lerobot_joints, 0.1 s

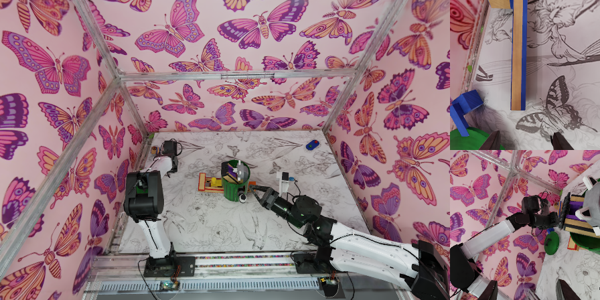R joints 57 52 26 25 5 66, 205 -28 268, 63 78 -1, 31 -26 -91, 50. L joints 2 112 74 -26 -28 -1, 444 399 54, 37 48 -80, 26 -88 -41, 46. Camera -105 73 888, 62 0 -78, -2 -100 -1
{"right_j1.pos": 56.8, "right_j2.pos": 51.5, "right_j3.pos": 25.9, "right_j4.pos": 24.9, "right_j5.pos": 5.4, "right_j6.pos": 65.5, "right_grip.pos": 53, "left_j1.pos": 2.4, "left_j2.pos": 111.9, "left_j3.pos": 74.2, "left_j4.pos": -26.1, "left_j5.pos": -28.3, "left_j6.pos": -1.1, "left_grip.pos": 49}

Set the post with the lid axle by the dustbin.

{"right_j1.pos": 56.8, "right_j2.pos": 51.5, "right_j3.pos": 25.9, "right_j4.pos": 24.9, "right_j5.pos": 5.4, "right_j6.pos": 65.5, "right_grip.pos": 53, "left_j1.pos": 2.6, "left_j2.pos": 112.3, "left_j3.pos": 74.7, "left_j4.pos": -27.2, "left_j5.pos": -29.1, "left_j6.pos": -1.3, "left_grip.pos": 49}
